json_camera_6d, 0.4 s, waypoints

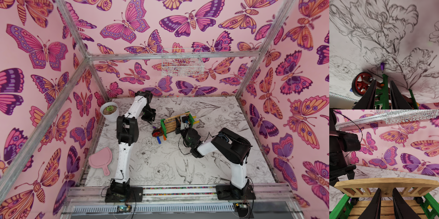R 89 61 900, -33 -75 57, 94 -26 21, 24. L -91 89 992, 21 69 70, 43 -71 57, 29. Camera 887, -2 -64 -77
{"right": {"position": [0.089, 0.061, 0.900], "rotation": [0.007, -0.611, -0.792, 0.943, -0.260, 0.209], "gripper": 0.024}, "left": {"position": [-0.091, 0.089, 0.992], "rotation": [-0.878, -0.177, 0.444, 0.428, -0.705, 0.565], "gripper": 0.029}}

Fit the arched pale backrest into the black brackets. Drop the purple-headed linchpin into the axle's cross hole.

{"right": {"position": [0.089, 0.061, 0.900], "rotation": [0.004, -0.610, -0.793, 0.943, -0.262, 0.207], "gripper": 0.000}, "left": {"position": [-0.093, 0.090, 0.992], "rotation": [-0.880, -0.184, 0.439, 0.430, -0.701, 0.569], "gripper": 0.030}}
